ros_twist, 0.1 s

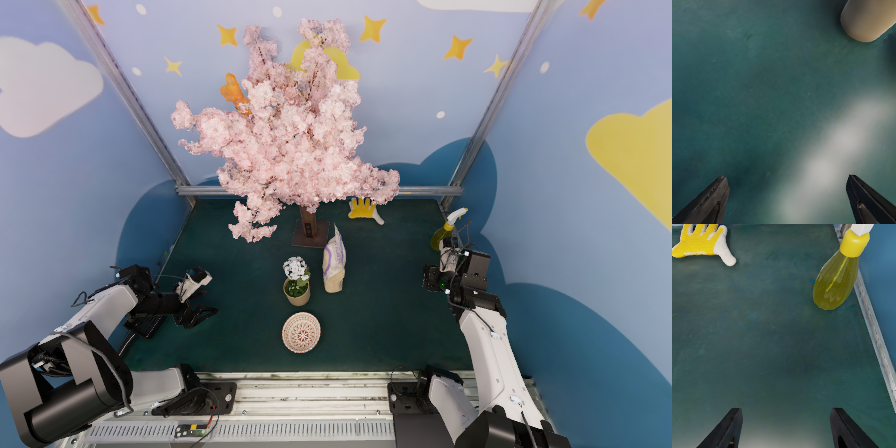R 298 -366 157, 69 -6 -72, -9 -100 0, 65. L 231 327 84, 34 -52 -78, -71 -69 15, 86. Camera -45 -55 805, 63 -1 -78, 0 -100 1

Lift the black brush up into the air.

right_twist: {linear: {x: 0.000, y: 0.000, z: 0.000}, angular: {x: 0.00, y: 0.00, z: 0.00}}
right_gripper: {position: 0.065}
left_twist: {linear: {x: -0.027, y: 0.090, z: 0.008}, angular: {x: 0.34, y: 0.25, z: 0.25}}
left_gripper: {position: 0.071}
